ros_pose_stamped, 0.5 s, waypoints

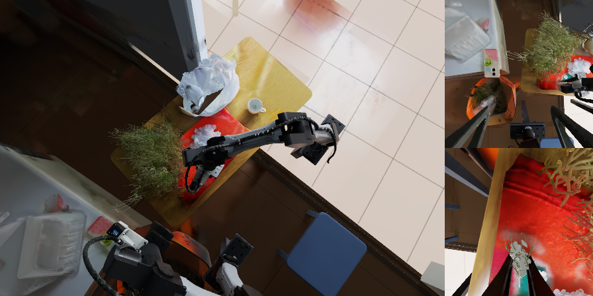R 282 101 28, -5 37 -93, 99 14 0, 22. L 274 352 301, 46 0 -89, -2 -100 -1, 93. Camera 183 116 1089, 10 -13 -99, -78 -63 0
right_pose: {position: {x: 0.2816, y: 0.1009, z: 0.0281}, orientation: {x: -0.643, y: -0.742, z: -0.123, w: 0.143}}
right_gripper: {position: 0.0225}
left_pose: {position: {x: 0.2741, y: 0.3517, z: 0.3005}, orientation: {x: -0.972, y: 0.010, z: -0.237, w: 0.001}}
left_gripper: {position: 0.0932}

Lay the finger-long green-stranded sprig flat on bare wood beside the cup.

right_pose: {position: {x: 0.2769, y: 0.0758, z: 0.0805}, orientation: {x: -0.684, y: -0.707, z: -0.120, w: 0.135}}
right_gripper: {position: 0.0185}
left_pose: {position: {x: 0.2741, y: 0.3516, z: 0.3005}, orientation: {x: -0.972, y: 0.010, z: -0.237, w: 0.000}}
